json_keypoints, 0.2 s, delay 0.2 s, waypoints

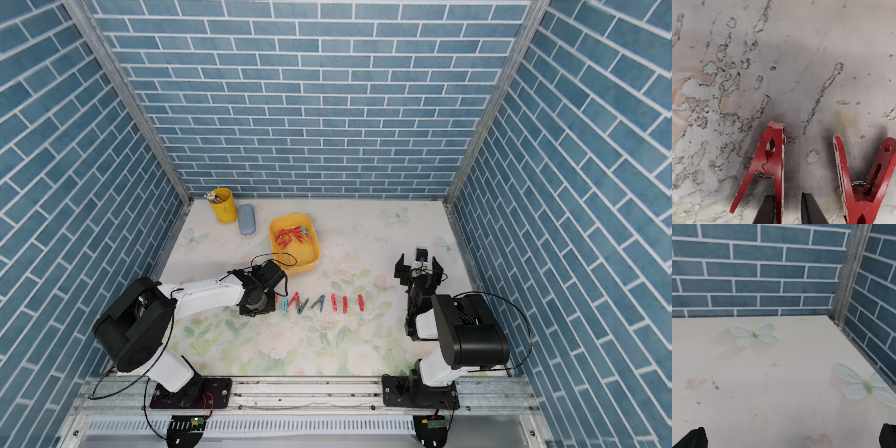R 359 -341 128, 97 -22 -13, -20 -97 11, 92. L 241 164 21, 24 10 -97, 16 -99 -6, 15. Camera -127 -67 879, 64 -1 -77, 0 -100 1
{"right": {"points": [242.8, -315.5, 144.2, 370.2, -286.9, 122.1, 347.5, -396.0, 134.5]}, "left": {"points": [212.1, 152.3, 136.5, 243.6, 146.9, 19.4, 238.1, 181.8, 21.7]}}

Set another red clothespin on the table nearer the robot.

{"right": {"points": [242.7, -315.5, 144.2, 370.2, -287.0, 122.2, 347.4, -396.2, 134.5]}, "left": {"points": [213.3, 150.8, 138.9, 246.1, 143.9, 22.3, 240.3, 180.0, 24.3]}}
